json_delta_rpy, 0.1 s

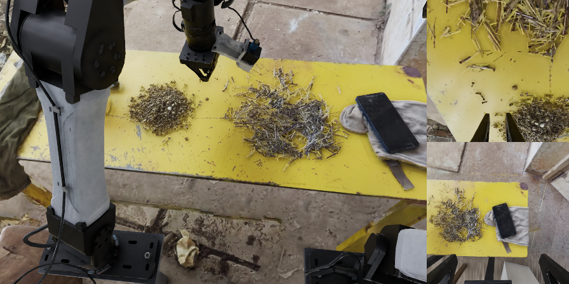R 273 -272 306, 48 0 -88, -1 -100 -1, 95. L 383 84 60, 3 -1 -100, -99 16 -3, 20. Camera -79 -5 551, 50 9 -86, 10 -99 -5

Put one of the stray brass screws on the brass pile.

{"left": {"position": {"x": 0.0, "y": -0.3, "z": 0.3}, "grip": 0.20}}
